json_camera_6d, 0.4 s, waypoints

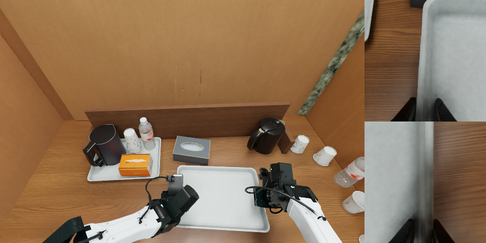R 312 306 701, -1 42 91, 100 7 -3, 13. L -21 294 729, 6 -1 100, 100 -2 -6, 15. Camera 820, -2 -69 -73
{"right": {"position": [0.312, 0.306, 0.701], "rotation": [0.079, -0.903, 0.421, 0.997, 0.074, -0.027], "gripper": 0.013}, "left": {"position": [-0.021, 0.294, 0.729], "rotation": [-0.017, -1.000, -0.009, 0.998, -0.016, -0.064], "gripper": 0.015}}

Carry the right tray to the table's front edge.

{"right": {"position": [0.229, 0.337, 0.708], "rotation": [-0.022, -0.897, 0.442, 0.999, -0.034, -0.020], "gripper": 0.000}, "left": {"position": [-0.118, 0.338, 0.711], "rotation": [-0.029, -0.999, -0.022, 1.000, -0.029, 0.004], "gripper": 0.000}}
